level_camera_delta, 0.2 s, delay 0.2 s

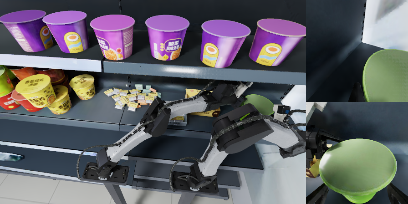R 490 556 466, -2 18 98, 100 1 2, 93. L 453 546 587, 90 25 36, 37 0 -93, 0. Camera 657, 0 70 71, 100 0 0

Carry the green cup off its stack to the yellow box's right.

R497534501502498498501 L511545482497507504500
